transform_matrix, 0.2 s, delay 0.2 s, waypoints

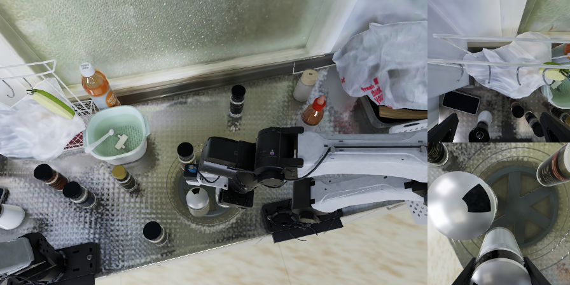R 69 -124 101, 9 25 -96, 94 -34 0, 52. L 280 361 299, 46 1 -89, 0 -100 -1, 95. Camera -107 -55 742, 43 -9 -90, -21 -98 0
right matrix: 0.331 0.939 0.088 0.069 0.905 -0.343 0.253 -0.124 0.268 -0.004 -0.963 0.101; gripper: 0.052
left matrix: 0.889 0.003 0.457 0.280 -0.003 -1.000 0.012 0.361 0.457 -0.012 -0.889 0.299; gripper: 0.095

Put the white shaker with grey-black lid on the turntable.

right matrix: 0.328 0.941 0.086 0.068 0.903 -0.339 0.263 -0.123 0.277 -0.008 -0.961 0.087; gripper: 0.018
